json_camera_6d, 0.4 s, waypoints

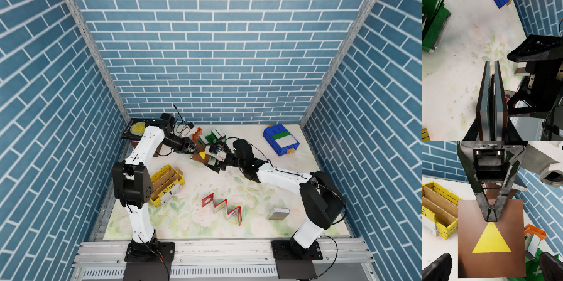R -11 68 833, -85 -12 51, 30 -91 28, 90. L -70 53 834, 79 41 46, 54 -10 -83, 20. Camera 895, 1 -65 -76
{"right": {"position": [-0.011, 0.068, 0.833], "rotation": [-0.430, -0.386, -0.816, 0.297, -0.914, 0.276], "gripper": 0.090}, "left": {"position": [-0.070, 0.053, 0.834], "rotation": [0.293, -0.909, 0.296, 0.542, -0.097, -0.835], "gripper": 0.020}}

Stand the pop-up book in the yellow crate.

{"right": {"position": [0.007, 0.073, 0.821], "rotation": [-0.423, -0.391, -0.817, 0.294, -0.913, 0.284], "gripper": 0.091}, "left": {"position": [-0.069, 0.053, 0.834], "rotation": [0.290, -0.909, 0.299, 0.537, -0.104, -0.837], "gripper": 0.000}}
